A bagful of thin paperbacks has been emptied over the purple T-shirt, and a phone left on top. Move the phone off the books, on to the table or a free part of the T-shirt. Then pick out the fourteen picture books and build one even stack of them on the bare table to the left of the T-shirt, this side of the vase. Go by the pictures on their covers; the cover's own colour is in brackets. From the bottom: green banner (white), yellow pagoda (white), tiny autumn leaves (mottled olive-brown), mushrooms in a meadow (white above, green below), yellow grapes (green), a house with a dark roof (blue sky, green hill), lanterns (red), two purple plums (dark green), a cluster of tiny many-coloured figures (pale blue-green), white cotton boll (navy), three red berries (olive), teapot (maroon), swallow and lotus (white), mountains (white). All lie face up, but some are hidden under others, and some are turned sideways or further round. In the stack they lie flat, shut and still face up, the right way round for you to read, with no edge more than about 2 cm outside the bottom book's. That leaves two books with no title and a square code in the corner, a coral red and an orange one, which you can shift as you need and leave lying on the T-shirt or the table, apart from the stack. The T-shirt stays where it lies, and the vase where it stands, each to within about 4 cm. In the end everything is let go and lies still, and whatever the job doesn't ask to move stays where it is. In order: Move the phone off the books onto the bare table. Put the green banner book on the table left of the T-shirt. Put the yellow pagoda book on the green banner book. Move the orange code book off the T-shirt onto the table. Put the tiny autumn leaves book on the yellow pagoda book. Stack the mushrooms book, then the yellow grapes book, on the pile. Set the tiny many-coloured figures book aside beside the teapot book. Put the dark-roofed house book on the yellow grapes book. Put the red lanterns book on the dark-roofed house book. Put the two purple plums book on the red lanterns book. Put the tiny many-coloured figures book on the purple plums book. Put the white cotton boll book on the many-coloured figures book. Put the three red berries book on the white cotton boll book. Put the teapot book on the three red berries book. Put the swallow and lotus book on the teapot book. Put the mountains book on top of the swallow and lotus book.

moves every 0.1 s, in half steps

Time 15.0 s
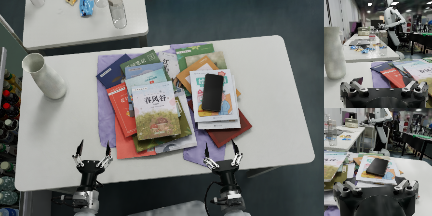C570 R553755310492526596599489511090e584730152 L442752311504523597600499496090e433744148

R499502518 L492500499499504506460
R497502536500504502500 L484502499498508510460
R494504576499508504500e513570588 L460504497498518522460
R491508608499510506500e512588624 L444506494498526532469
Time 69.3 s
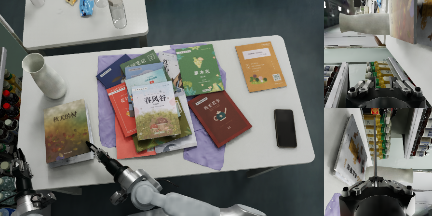C570 R430762311425515565489401510004e572755235 L370757305461518590508598484030e402724149

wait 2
R500504500
R500510500500498500496
R498524502
R501536504498498498496
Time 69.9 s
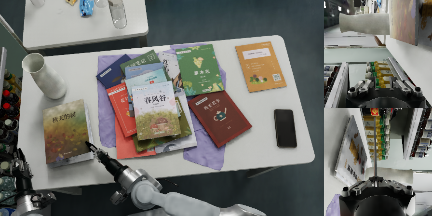C570 R430763311424514564489401510004e572755235 L370757305461518590508598484030e402724149

R500542502498496498496 Le511510498
R500542502 Le513512498
R501546504490500486522
R502544502480500476522
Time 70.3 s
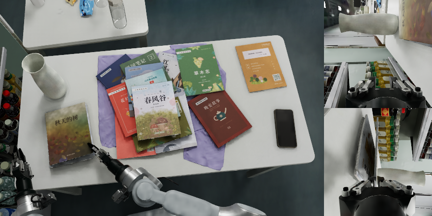C570 R430772311425523562482403515014e572755236 L370758305461518590508598484030e403725149

R496522501480500476517 L516500503498496502500
R496520499482500476505 L533502506496494501500
R524512492490498486500 L581506511492490497500
R553502489 L609508514489484496500e550566529
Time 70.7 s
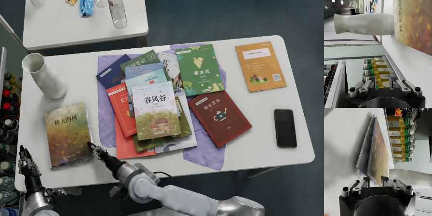C570 R430774311428538558471407523025e571754241 L376758305454521586508598480030e404727151

R575484491496500497500 L636504523489488494500e580590539
R572456495494502497500 L636502523491490492500
R584446521495502493500 L636502523492496490500
R600460543492502490500 L635506520490498488500e631574538
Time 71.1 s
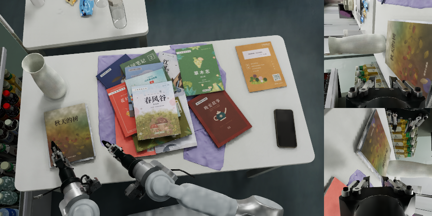C570 R449767312430543557467410528026e586750242 L405761309449532580513595470030e426747159

R611462561494502491500 L631504520490506490500e602550533
R607462558494502491500 L635506520488514490500
R609470558494502489500 L631506520487524492500
R609472558496502491500 L634502522489530492500e551516511
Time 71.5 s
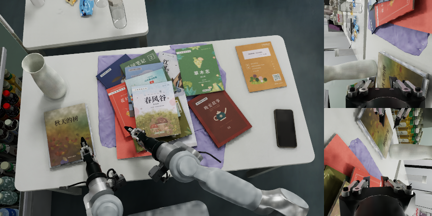C570 R470760324433551554461414533026e601742246 L432762313461542582514591460030e437753165

R615488562496504491500e566462494 L627504515489536494500e544512504
R615498560496504491500e561462489 L626508511487542492500
R616508558495504493500 L613506502487544496500
R619512560495504493500 L608500497491544496500
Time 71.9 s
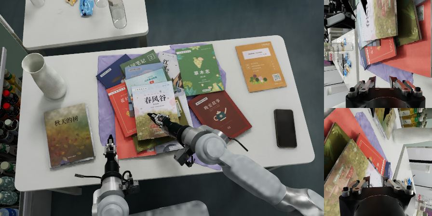C570 R492757335436555554458416535026e614733244 L457764315490551585504586449030e438754167

R623514563497504495500 L602502486491544496500
R623512563 L593506478490542498500
R623522561 L573510479494534501500
R621526561500504500500 L558516480494526501500
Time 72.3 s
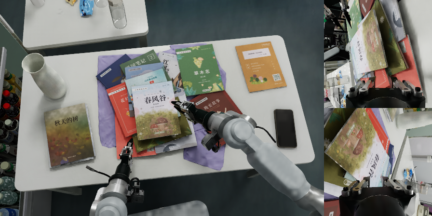C570 R514757347435554554458416534026e625724241 L475766310514556582490583445030e431752168

R623532561502506502500 L539516485496518499500
R625536559502506502500 L524512492498512500500e483496505
R626536557501504504500 L511508496
R627536560503506505500 L504502499
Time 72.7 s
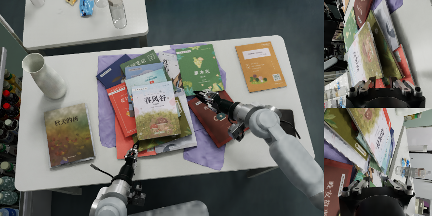C570 R536761359433548557463412531026e630718238 L479768309520557580486582444030e428751168

R627536560505506505500
R626536557505506505500
R624542557505506507500
R616542556505506507500
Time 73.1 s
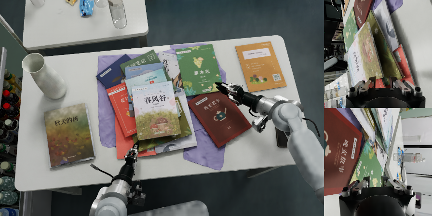C570 R558765370431540560469409526026e630718239 L479768309520557580486582444030e428751168

R592550543503506505500
R571552533501504504500
R545544518
R534532512e503486519
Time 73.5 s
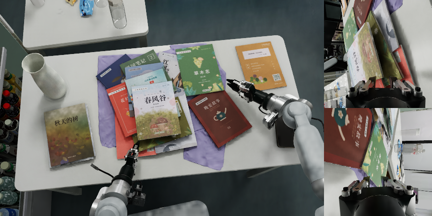C570 R569772376430536562473407524026e627720243 L480768309520557579486582444030e428751168

R517518505e508482512
R514516501
R510512500
R510510500
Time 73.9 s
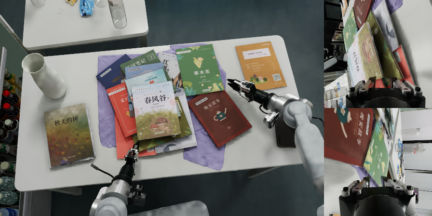C570 R570773376430537562473407525026e627718244 L480768309520557579486582444030e428751168

R508510499
R506506499
R504506499
R504504499
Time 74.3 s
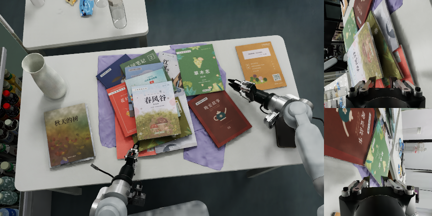C570 R571774377431537562472407525026e627718244 L480768309520557579486582444030e428751168

R502504498
hold
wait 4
R495508507507500505514 L501508506504498499500
R489516514512500510514 L504514513506498499500
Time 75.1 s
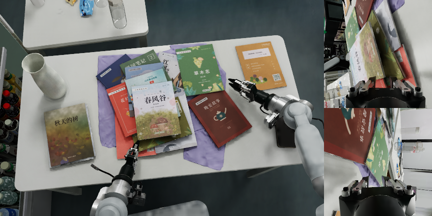C570 R571775377430534563474406522033e626719245 L480768310519555581487583446030e429751168

R483524515510500514510 L504526511506500499500
R485520518510500514500e474512532 L504522513509500497500
R484510521507500507500e484498534 L503520515
R480506523 L507512519
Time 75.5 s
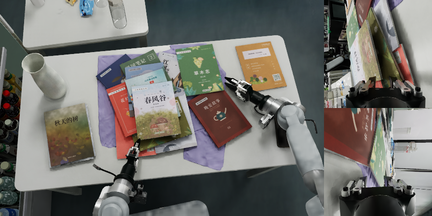C570 R568778381428525565481403516039e621722250 L480772313520552583488586450030e430751167

R474502520 L508500524
R475504516 L506500521
R481504513 L505500517
R488504508e501486516 L504500509
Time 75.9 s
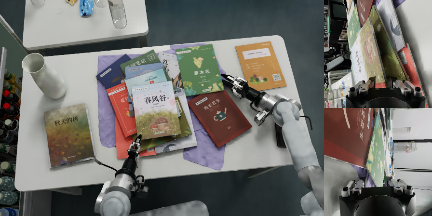C570 R565777384428525565481403516039e619723253 L481771316520552583488586450030e431753171

R489504506e503482517 L504500509
R487506506 L504502511
R484506507 L504500513
R482506507 L504500513
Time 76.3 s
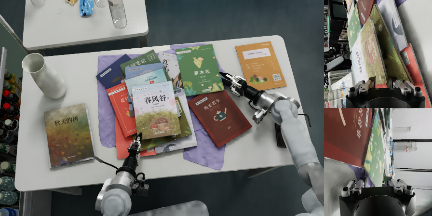C570 R563777386428525565481403516039e619721255 L482772318520552583488586450030e432754173

R485506505 L504500509
R489508502498500500460e500492510 L503502505500500500470
R492508499498500500460e503492509 L502502500500500500470
R496498499500498500473 L502500500500500500481
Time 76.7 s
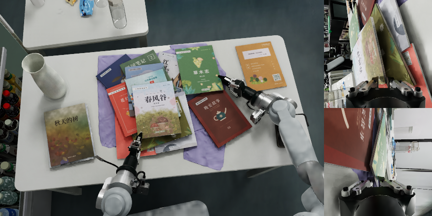C570 R562779386428526565481403517010e619720256 L482771319520551583488586450018e433754174

R497490504502500500490 L502502500500500500482
R498494502500500500491 L502502500498500500482
R498496502500500502491 L500502500498500500482
R498496502
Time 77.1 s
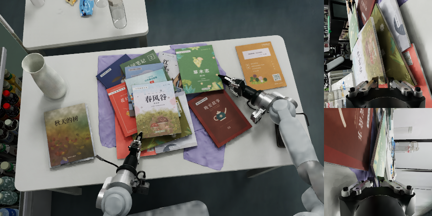C570 R562779386428526565481403517009e619720256 L482771320520552583488586450018e433754174

hold
hold
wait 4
L500494498504500499490
L500486500509500497490
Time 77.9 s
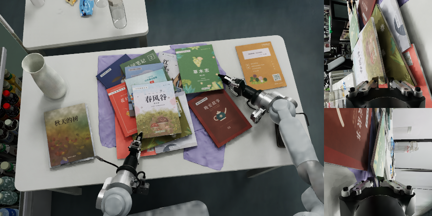C570 R562778386428525565481403517009e619720256 L482771319520551584488586450018e432754174

L500466500517500497490
L500448502525500494490
L498440500528500493485
L496442499527500495488
